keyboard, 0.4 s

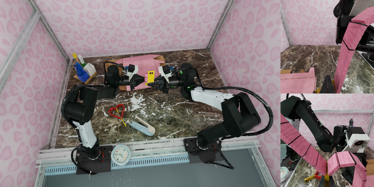R 31 613 430, -100 1 -8, -8 1 100, 5. L 13 668 500, 100 2 8, 8 -3 -100, 0. Camera 869, -2 85 52, 100 3 0

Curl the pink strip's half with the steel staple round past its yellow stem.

R> r1 x5 L> d1 r2 s42
